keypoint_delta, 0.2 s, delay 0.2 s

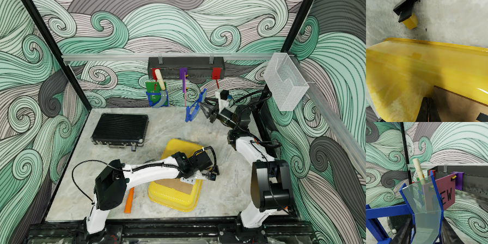R 90 558 584, -79 -14 60, 60 6 80, 35. L 38 820 375, 13 90 41, -24 43 -87, 0. Camera 908, 0 77 64, 100 0 0

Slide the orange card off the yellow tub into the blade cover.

R500500500521502528479498473 L488506482493506483494509484
